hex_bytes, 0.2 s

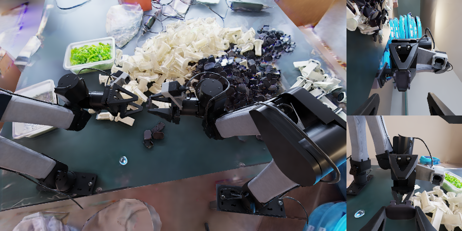R -83 453 293, -100 0 9, 9 -10 99, 42. L -134 453 298, 99 0 -10, -1 -100 -10, 67. Camera 632, -3 87 48, 100 4 0

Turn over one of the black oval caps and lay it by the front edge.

7F18198027F97F180EA5F8127FC84E8008057F8449
